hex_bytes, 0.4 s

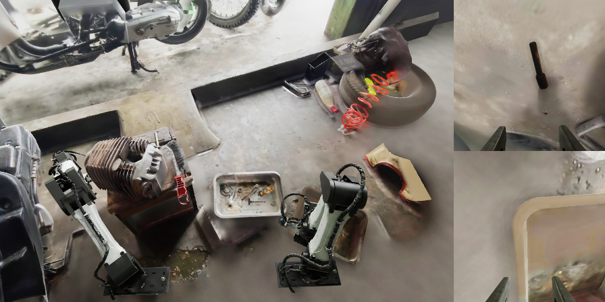R 327 1105 329, 12 97 23, 44 -26 86, 37. L -670 1104 520, -26 97 -1, 75 19 -64, 46. Camera 865, 0 83 56, 100 0 0

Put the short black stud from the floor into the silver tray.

8008008007FE8118029827C782FA567827EC7B684E
